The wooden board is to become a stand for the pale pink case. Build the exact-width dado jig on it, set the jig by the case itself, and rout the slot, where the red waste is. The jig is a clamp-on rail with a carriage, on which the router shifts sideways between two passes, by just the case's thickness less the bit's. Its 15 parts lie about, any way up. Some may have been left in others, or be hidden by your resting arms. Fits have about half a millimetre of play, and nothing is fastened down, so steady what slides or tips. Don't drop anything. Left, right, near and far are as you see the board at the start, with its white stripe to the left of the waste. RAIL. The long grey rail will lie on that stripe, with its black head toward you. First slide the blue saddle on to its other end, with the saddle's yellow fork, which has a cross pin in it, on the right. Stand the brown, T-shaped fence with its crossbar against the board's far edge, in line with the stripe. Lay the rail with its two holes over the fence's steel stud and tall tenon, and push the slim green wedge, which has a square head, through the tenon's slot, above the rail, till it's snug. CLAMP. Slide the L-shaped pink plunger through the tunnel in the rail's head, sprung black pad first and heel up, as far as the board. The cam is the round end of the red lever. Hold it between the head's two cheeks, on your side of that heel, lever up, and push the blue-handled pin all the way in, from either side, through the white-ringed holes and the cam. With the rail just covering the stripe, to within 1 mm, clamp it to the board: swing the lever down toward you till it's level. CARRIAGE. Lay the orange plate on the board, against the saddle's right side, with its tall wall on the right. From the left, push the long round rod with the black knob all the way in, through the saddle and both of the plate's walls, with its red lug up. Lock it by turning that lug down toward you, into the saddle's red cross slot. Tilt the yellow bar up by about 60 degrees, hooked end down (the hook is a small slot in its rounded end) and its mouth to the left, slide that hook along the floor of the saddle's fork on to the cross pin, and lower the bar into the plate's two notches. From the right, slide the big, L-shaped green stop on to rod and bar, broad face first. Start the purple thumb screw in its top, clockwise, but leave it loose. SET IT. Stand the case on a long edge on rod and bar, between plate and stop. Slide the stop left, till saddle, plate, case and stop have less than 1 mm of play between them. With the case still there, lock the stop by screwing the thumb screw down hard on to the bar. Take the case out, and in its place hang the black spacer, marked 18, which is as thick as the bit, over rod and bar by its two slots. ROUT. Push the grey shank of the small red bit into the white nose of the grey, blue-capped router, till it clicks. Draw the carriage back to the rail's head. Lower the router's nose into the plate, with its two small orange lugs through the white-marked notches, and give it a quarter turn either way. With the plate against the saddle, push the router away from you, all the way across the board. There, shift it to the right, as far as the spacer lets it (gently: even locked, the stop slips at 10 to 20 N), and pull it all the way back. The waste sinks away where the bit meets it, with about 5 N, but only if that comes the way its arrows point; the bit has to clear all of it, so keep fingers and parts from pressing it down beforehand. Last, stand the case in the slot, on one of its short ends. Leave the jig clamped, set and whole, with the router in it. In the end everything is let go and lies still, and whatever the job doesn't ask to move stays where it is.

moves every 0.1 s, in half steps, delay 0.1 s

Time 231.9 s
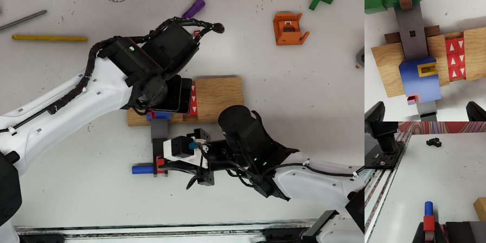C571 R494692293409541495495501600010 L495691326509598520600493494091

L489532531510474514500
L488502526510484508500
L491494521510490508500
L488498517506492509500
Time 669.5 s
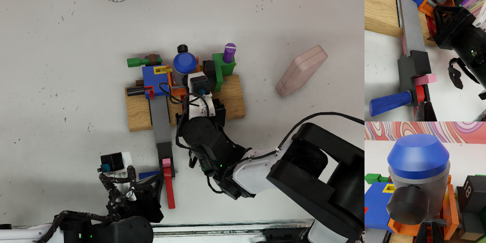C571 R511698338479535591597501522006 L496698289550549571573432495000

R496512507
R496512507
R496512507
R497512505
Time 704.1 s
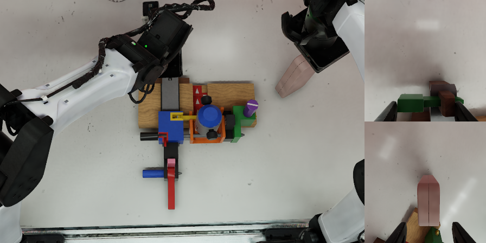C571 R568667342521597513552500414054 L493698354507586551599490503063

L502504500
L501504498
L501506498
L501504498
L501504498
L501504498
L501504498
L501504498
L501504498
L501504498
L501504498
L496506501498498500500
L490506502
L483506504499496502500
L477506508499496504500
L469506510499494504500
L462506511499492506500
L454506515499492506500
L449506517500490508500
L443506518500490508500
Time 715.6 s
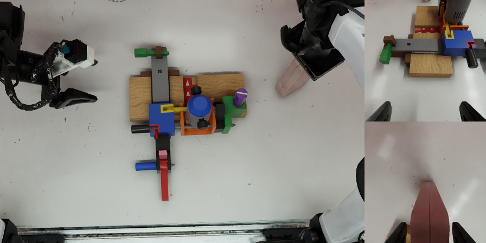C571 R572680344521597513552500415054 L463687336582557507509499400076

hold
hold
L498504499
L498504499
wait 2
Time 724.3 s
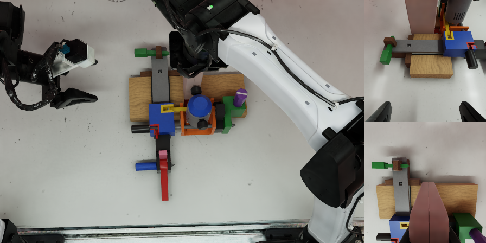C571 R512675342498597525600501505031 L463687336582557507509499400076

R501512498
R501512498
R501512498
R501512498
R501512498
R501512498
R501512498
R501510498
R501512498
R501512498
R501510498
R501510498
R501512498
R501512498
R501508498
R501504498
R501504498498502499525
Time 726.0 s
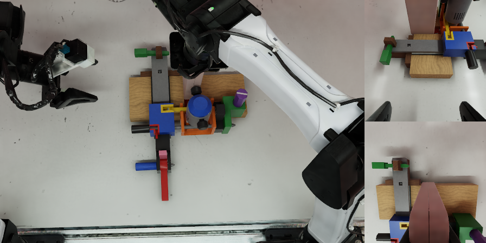C571 R512675342497597525600501505031 L463687336582557507509499400076

R501504498498502499525
R502502500498502499516
R500492502
R501488504
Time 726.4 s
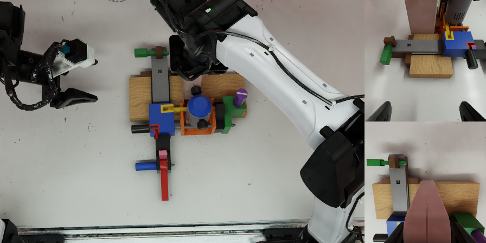C571 R512677341498597523600500505054 L463687336582557507509499400076

R499486504
R498468500
R499452496
R500434490
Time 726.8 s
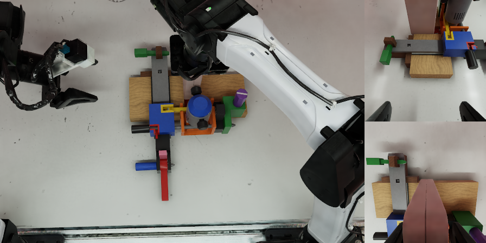C571 R512675341498597523600500505054 L463687336582557507509499400076

R502430481
R526414471
R551404463
R596420448
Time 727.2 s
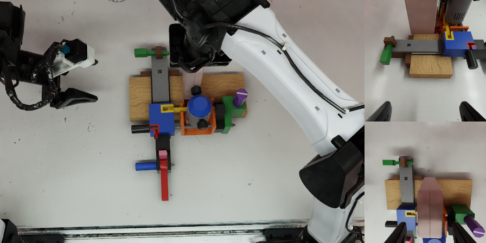C571 R512664339497597524600502505054 L463687336582557507509499400076

R630426433
R652460432
R647494437
R589512462504496499500
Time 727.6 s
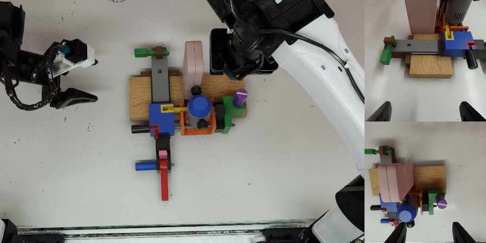C571 R531657330500598522600500502054 L463687336582557507509499400076

R533508490507492502500
R495496514509492504500
R492496510507494504500
R495494505507496502500
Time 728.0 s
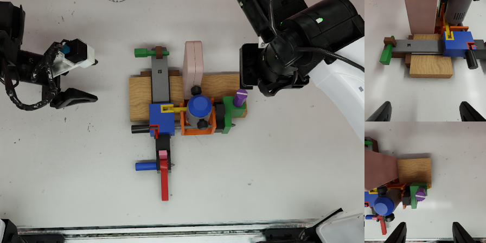C571 R540658327500598522600500502054 L463687336582557507509499400076

R497496503505496503500
R499496502
R500494500
R500492498
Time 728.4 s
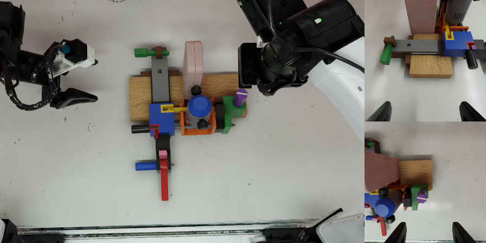C571 R539659327499597523600500503054 L463687336582557507509499400076

R501494498
R501496498
hold
hold
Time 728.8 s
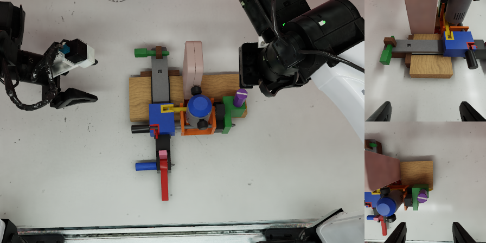C571 R539658327498597524600501504054 L463687336582557507509499400076

hold
hold
hold
hold
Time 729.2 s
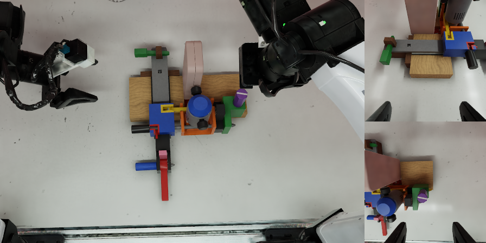C571 R539658327498597524600501504054 L463687336582557507509499400076

hold
hold
hold
hold
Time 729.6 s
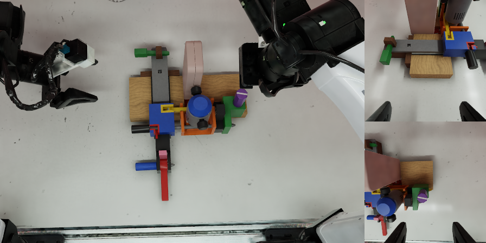C571 R539658327498597524600501504054 L463687336582557507509499400076

hold
hold
hold
hold
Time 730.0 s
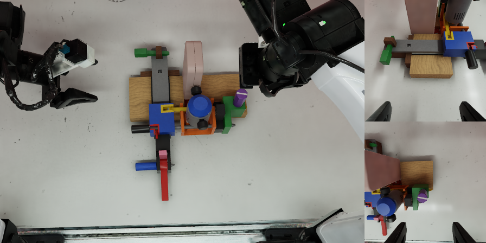C571 R539658327498597524600501504054 L463687336582557507509499400076

done
